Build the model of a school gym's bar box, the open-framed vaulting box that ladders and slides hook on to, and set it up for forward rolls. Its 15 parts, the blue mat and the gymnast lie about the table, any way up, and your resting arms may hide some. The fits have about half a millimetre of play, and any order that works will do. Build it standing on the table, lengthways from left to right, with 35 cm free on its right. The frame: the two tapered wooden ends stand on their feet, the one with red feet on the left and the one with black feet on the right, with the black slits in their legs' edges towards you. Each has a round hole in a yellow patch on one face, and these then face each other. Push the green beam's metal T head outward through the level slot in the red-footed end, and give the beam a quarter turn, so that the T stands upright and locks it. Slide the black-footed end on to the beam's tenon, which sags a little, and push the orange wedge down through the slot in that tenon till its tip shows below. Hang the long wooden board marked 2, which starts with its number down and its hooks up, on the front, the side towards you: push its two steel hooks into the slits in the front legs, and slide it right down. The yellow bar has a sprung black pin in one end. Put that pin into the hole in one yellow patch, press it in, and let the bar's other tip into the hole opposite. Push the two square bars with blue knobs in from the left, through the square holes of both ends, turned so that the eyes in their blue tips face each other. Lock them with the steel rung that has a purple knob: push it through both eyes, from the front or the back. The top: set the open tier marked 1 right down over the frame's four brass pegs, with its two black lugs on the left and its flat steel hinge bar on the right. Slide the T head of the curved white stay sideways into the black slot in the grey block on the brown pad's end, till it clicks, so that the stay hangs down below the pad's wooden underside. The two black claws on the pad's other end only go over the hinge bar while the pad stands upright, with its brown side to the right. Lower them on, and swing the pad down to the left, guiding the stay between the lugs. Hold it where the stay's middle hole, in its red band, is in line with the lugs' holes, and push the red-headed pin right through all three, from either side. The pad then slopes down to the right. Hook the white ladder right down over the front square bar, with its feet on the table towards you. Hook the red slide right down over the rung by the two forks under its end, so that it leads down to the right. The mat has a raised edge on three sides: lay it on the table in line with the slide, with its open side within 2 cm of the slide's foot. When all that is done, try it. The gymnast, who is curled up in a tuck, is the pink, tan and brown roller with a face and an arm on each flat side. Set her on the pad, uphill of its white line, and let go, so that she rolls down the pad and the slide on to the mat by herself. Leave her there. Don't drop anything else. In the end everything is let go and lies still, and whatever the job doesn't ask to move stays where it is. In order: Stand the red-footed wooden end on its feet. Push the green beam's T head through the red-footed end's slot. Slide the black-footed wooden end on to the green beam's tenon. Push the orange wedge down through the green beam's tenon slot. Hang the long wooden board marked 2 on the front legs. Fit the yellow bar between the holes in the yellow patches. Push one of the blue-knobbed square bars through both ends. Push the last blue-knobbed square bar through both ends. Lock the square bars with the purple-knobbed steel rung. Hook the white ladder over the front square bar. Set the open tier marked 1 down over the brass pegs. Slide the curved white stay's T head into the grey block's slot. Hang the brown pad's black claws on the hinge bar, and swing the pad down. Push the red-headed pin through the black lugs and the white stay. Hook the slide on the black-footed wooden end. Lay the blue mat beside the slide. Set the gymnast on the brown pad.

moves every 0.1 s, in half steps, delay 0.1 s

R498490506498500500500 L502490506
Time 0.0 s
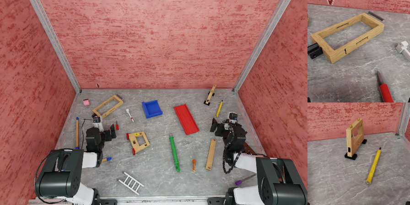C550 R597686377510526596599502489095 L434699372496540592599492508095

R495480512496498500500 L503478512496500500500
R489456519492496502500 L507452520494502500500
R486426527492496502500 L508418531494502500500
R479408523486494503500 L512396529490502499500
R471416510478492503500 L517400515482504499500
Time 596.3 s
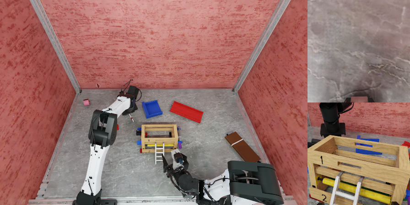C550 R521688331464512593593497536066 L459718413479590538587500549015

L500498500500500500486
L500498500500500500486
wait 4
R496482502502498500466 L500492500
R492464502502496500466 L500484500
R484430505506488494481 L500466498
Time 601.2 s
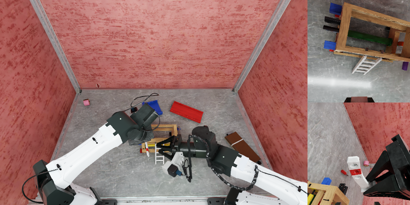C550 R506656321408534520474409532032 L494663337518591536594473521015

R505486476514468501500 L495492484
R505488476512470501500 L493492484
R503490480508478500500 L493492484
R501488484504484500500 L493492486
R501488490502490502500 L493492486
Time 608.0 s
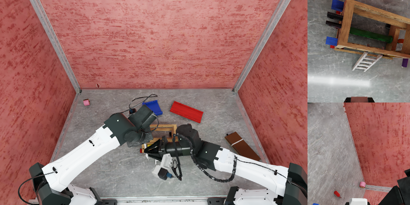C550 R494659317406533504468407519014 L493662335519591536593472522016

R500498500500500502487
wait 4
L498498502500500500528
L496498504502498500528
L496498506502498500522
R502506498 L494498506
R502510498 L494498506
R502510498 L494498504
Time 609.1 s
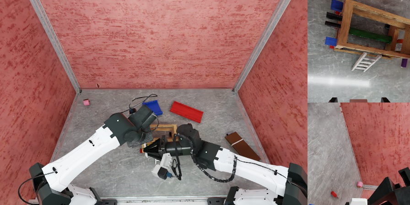C550 R493658318405531504470406519014 L493662335519591536593472522042

R502510498 L494492500
R502510498 L492488498
R502510498 L488472491
R502510498 L485456487
R502510498 L479438481
R502510498 L475428475
R502506506494502494490 L462426468494502496500
R499500516492504494490 L450426463486506491500
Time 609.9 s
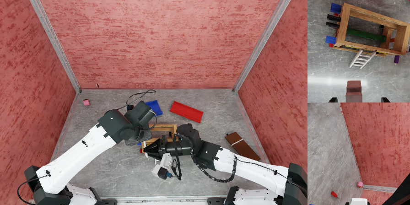C550 R493658318405531504470406519014 L492652333522590538593469521042

R499498516492504494490 L458450468486506493500
R494480532484510495490 L452456459483512487500
R493466548476516493490 L453462449479520481500
R495466546478514495490 L460468460481516483500
R497472546470516492490 L467470450483522473500
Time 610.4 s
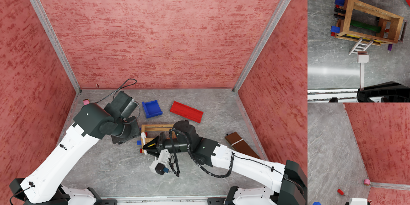C550 R492658322407536506467410527014 L483642329532590531589461523042

R500482544463518488490 L473480440482526467500
R497482546453522487490 L473498436478526459500
R498480544449522487490 L482514431479528453500
R502486532445522487490 L500532432479530451500
R504492528443522487490 L509540440481528449500
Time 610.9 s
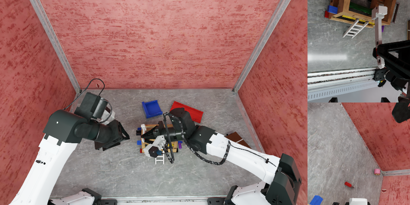C550 R490654331410543509467420549014 L475641320552583520580444522042

R505496520443522487490 L517534455486522455500
R505498516443520487490 L518522469492518460500
R503498510443520489490 L521504483500514470500
R506498508441522489490 L516494493503510480500
R506498504441522489490 L514488499503508486500
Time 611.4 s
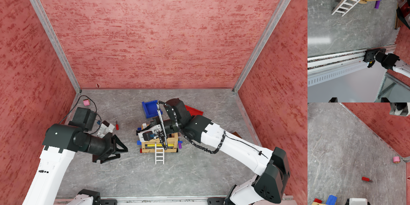C550 R489653336414551507470439573014 L475649312569572508569432523042

R504496502441522489490 L510490501501506490500
R504498500443522489490 L508494500500504492500
R504500496441522489490 L506496500498504494500
R506502494441522487490 L506496500498504494500
R506500494441522487490 L506496500498504494500
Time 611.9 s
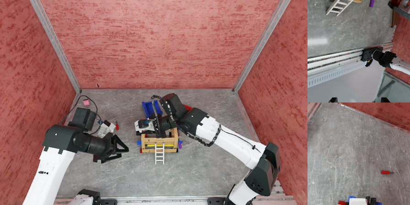C550 R488654338419558501480470593014 L476648312571570509568429519042

R506500492443524487490 L506496500496504494500
R507502488443524487490 L506496500496502494500
R507502486443524487490 L504496500496502494500
R505500484443524487490 L504496500496502494500
R503500484443524487490 L504496500496502494500
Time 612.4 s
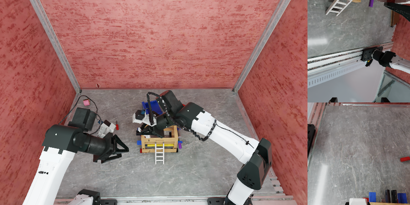C550 R488655338423564494494501600014 L476648312571570509567429519042

R503500482443524487490 L504498500496502494500
R503500480443524485490 L506498500496502494500
R503502478443524485490 L504498498496502496500
R503500476443524485490 L504500498
R503500476443526485490 L504500498
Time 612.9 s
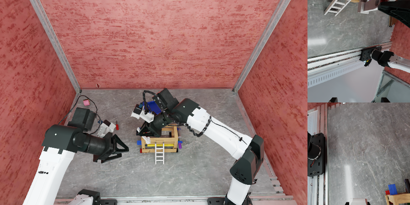C550 R487657337427567487511530595014 L476647312572569509567428519042

R503500474443526483490 L504500498
R503500474443526483490
R502500472445524483490 L504500498
R502500470445524483490 L504500498
R500498470445524481490
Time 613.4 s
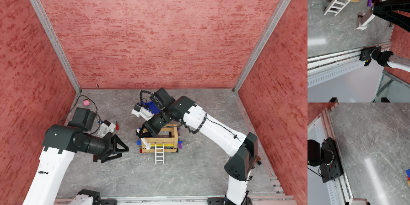C550 R487658336431569480531554578014 L476647312572568509566428519042

R500498468445524481490
R498498466445524481490
R500500464445524479490
R500498464445526479490
R500496466445526479490
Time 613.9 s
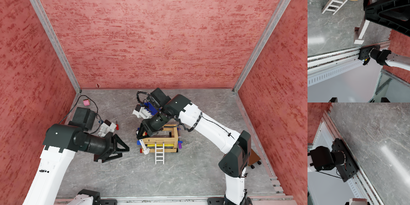C550 R486660333434570472550568553014 L476647312573568507566427519042

R500498466447526479490
R500496468447526479490
R500498470447526479490
R498496472447528479490
R497496474447528479490
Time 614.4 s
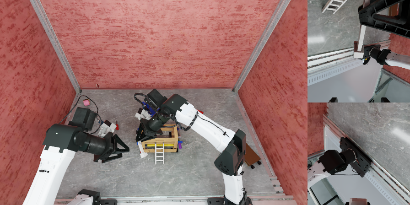C550 R485661331437569465566572523014 L476647312573568507566427519042

R497496476447528479490
R499496482451528481490
R499496486453528483490
R501494490461524488490
R502494494466520492490
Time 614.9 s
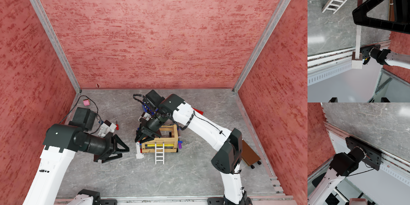C550 R484662329437567460575566492014 L476647312573568507566427519042

R502496496476512495490
R502498494482506497490
R502498494488502499490
R502498494490500499490
R502498494490500501490
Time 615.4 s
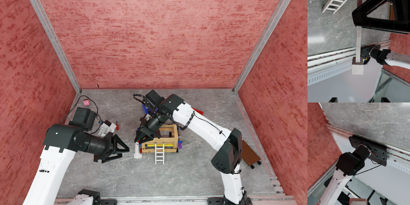C550 R484662329437565459576562481014 L476647312573568507566427519042

R504498494492498502490
R504498494492498502490
R504498494492498500490
R504498494492498500490
R504498494492498500490
R504498494492498502490
R504498494492498502490
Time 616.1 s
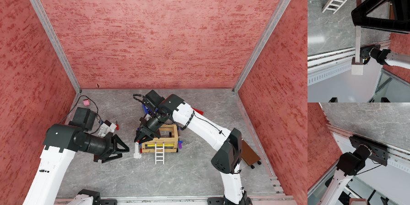C550 R484662329436565458576562480014 L476647312573568507566427519042

R506498494494498500490
R506498496
R506500496
R506500496
R506498496
R506498496
R506498496
R506498496
R506498496
R504498498
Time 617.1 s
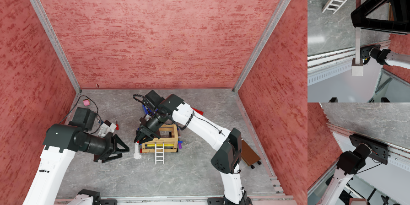C550 R484662329436564457576562480014 L476647312573568507566427519042

R504496498
R502494500
R502494500
R502494500
R502494500
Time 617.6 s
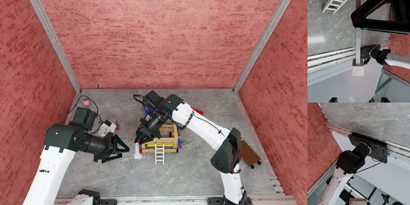C550 R484662328437564456577561479014 L476647312573568507566427519042

R502496500
R502494500 L504504502500500500508
R502496500 L508508502500502500508
R502496500 L510510503500502500505
R502496500 L512510505
R502496500 L514510505
R502496500 L512508505
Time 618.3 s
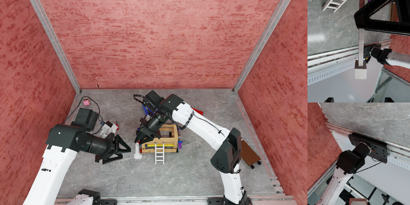C550 R484662328437564456577561479014 L477649312573568505566427520049

R500496500 L512506505
R500496500 L512506505506498498500
L512506505506498498500
L512508507506498500500
L512506509506498500500
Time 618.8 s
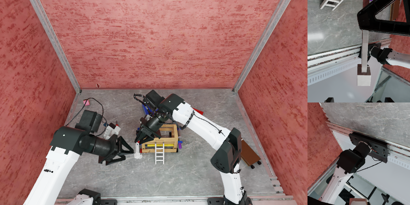C550 R484661328437564456576561479014 L480652312574567504565427520049

L512506509506498500500
L512506509506498500500
L512506509508498500500
L512504509508496500500
L512504509508496500500
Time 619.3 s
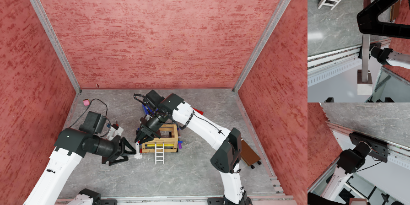C550 R484661328437564456576561479014 L482654312574567503565427520049

L512504509508496500500
L511504511506496502500
L511504511506496502500
L513506511508496500500
L511506511506496500500
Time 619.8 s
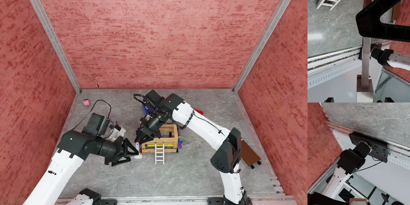C550 R484661328437564456576561479014 L484656312574567503565427520049

L511506511508496500500
L513502513508496500500
L513502511508498500500
L509498511508496500500
L505496512508496500500
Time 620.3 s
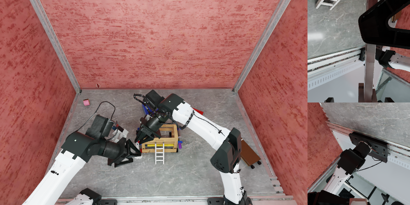C550 R484661328437564456576561479014 L487658312574567503565427520049

L503496510508496500500
L501494510508498500500
L502496508508498500500
L502494508508498500500
L502494508508498500500
L502494506506498500500
L502494506506498500500
L502494506506498498500
L502494506506498498500
L502494506506498500500
L502494506508498498500
L502494506508498498500
L502494506508498498500
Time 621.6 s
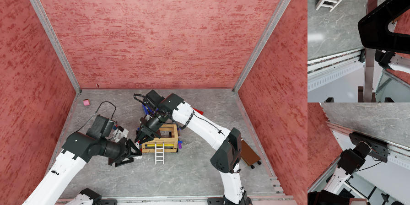C550 R484661328437564456576561479014 L487659313574567504565427521049

L502492506506498500500
L502492506506498500500
L502492506506498500500
L502492508506498500500
L502492508506498500500
L502492508506498500500
L502492508506498500500
L502492506506498500500
L502492506506498498500
L502492506506500498500
L502492506506500498500
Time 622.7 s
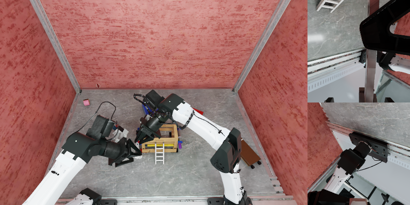C550 R484661328437564456576561479014 L487659313574568504565427521049

L502492504506500498500
L502492504506500498500
L502492504506500498500
L502492504
L502492504
L502492504
L502492504
L502492504
L502492504
L502492504
L502492502
L502494502
L500494500
L500496502
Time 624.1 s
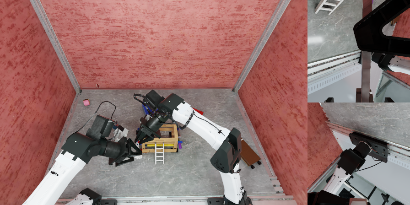C550 R484661328437564456576561479014 L487658313574567506565427519049

hold
hold
L500496500
L500496500
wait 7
L500498500500500500460
L500498500500500500460
L500498500500500500469
L498504498498500502485
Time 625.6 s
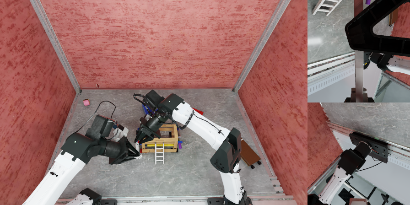C550 R484661329437564456576562480014 L487657314575566507564426518016

L498504498498500502486
L498504498498500502486
L498504498
L498504500
L498504498
L498504498
L498502500
L498504500
L498504500
L498504498
L498502500
L498502500
L498504500
L498504498
L498504498
L498504500
L496504500
L498504500
L498504498
L498504498
L498504498
L498504500
L498504500
L496504500
L498504500
L498504498
L498502498
R498500500500500502527 L498504498
R496500500502500502527 L498502500
R496500500502500502522 L498502498
R492498500
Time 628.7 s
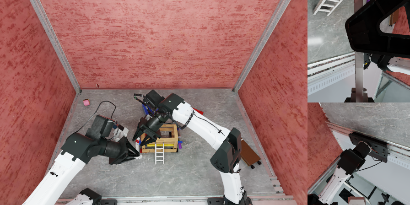C550 R484661329437564456576561479039 L487657314574567507565426519015

R492498500
R492498500
R496494502
R500490504
R509480513
R519470519504498504500
R531464528506498504500
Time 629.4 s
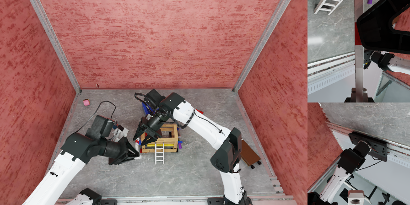C550 R486660329436564456576561478039 L487658313574567506565427519015

R538472530
R548490539508496498500
R555502547512496497500
R542510534510496497500
R544520540516496495500
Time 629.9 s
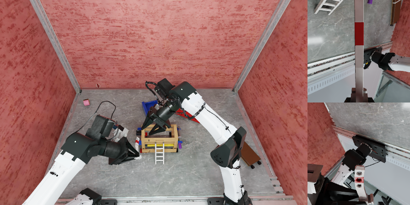C550 R495652338434564461574564480039 L487658313574567506565427519015

R548528547522496493500
R557534559531496492500
R543530548524498493500
R550530545525496491500
R554526543529496490500
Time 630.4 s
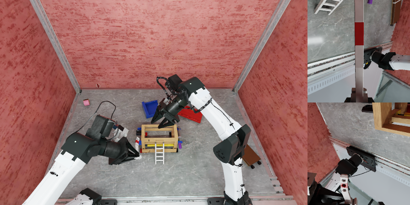C550 R504655348435569468575564484039 L487658313574567506565427519015

R567524550533496490500
R556518539529496490500
R562508537531494490500
R564502536535492490500
R576504538537492488500
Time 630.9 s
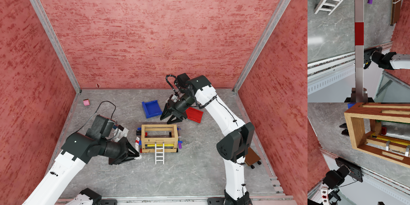C550 R515661356439575476579561491039 L487658313574567506565427519015

R565504528531494490500
R568504530529494488500
R570508530531492488500
R580510534533492484500
R567506526527492485500
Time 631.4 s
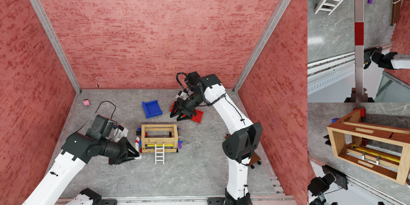C550 R528663362444581485582557499039 L487658313574567506565427519016

R567504526529492486500
R571506522529490484500
R585508523529490482500
R571502522527492483500
R571506520525490483500
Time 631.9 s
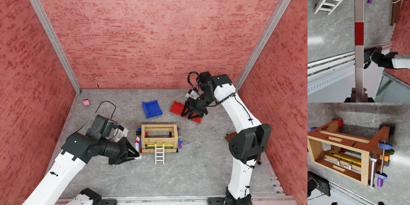C550 R543666367450586492586550505039 L487658313574567506565427519016

R575510516525488481500
R587514515523488477500
R573508514521490481500
R574506510521488479500
R576510506521486477500
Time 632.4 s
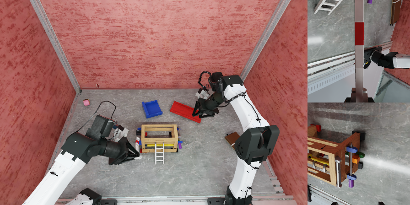C550 R556668369457590497590543510039 L487658313574567506565427519016

R588512503519486475500
R574508506517490479500
R574508502517488479500
R576514498515486477500
R591516493513486475500
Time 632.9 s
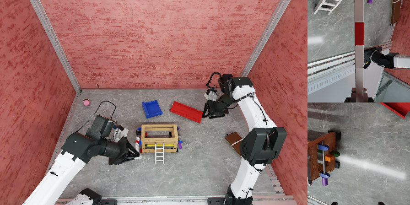C550 R570671369466594501593533517039 L487658313574567506565427519016

R574510498513488477500
R574512494511488477500
R577514488509486474500
R587518483509484474500
R573512488509488476500
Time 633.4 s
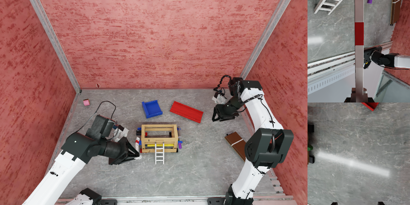C550 R585675367475597502595524522039 L487658313574567506565427519016

R573514484507486476500
R575516482505484476500
R586522475501484474500
R571516480503486476500
R569518476501484476500
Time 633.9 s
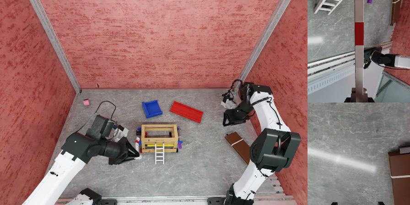C550 R599680364484599501595515526039 L487658313574567506565427519016

R570520470499482476500
R580526462497482476500
R570520470497488480500
R566522468495486480500
R566524466495484478500
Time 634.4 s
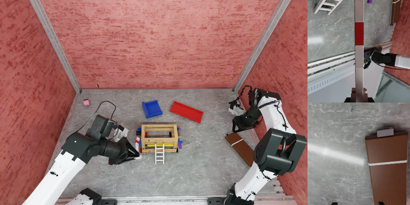C550 R611685358492600498595508531039 L487658313574567506565427519016

R575532454491482477500
R562522461493486480500
R556520465493484482500
R548518467493484484500
R544520464493486484500
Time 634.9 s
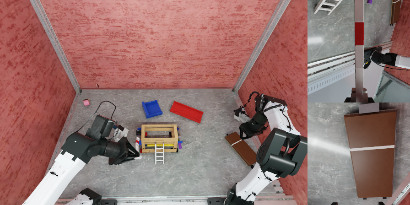C550 R622690351499600492593504537039 L487658313574567506565427519016

R544518464493488486500
R536512472495488486500
R527506479497490488500
R523504481497490488500
R521504481495492490500
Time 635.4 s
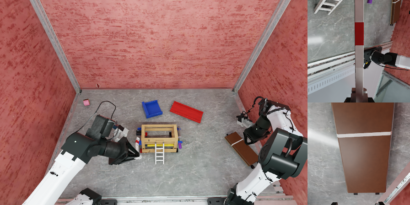C550 R627694347502599489591503540039 L487658313574567506565427519016

R519504479495494490500
R519506477495494490500
R519508475495494490500
R519506477495494490500
R517500483497494490500
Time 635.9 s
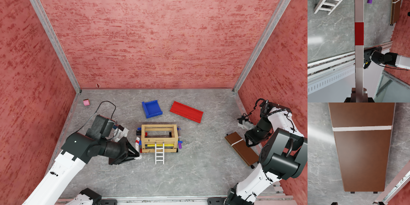C550 R629696345503599487591503542039 L487658313574567506565427519016

R513498487497494490500
R509496488496496492500
R507496488496496492500
R507496488496496492500
R507496488496496492500
R507496488496498492500
R507496488496498492500
R507496488496498492500
R507496488496498492500
R507496488496498492500
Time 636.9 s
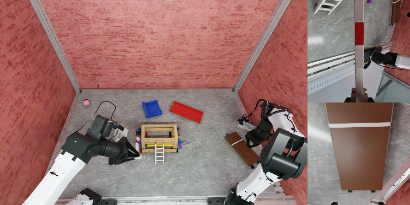C550 R630696344504599487590502543039 L487658313574567506565427519016

R505498490496498494500
R502498494
hold
hold
hold
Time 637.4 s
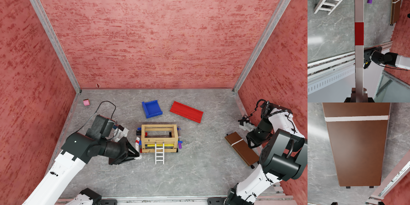C550 R631696343507599485590500543039 L487658313574567506565427519016

hold
R500516498500498500540
R500530498500498500540
R502542498500498498536
R506544504502498498515
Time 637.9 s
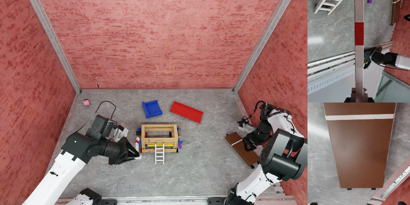C550 R631698342507599484590501544082 L487658313574567506565427519016

R508544508502498496508
R509542511
R507538510
R508536506
R506536504
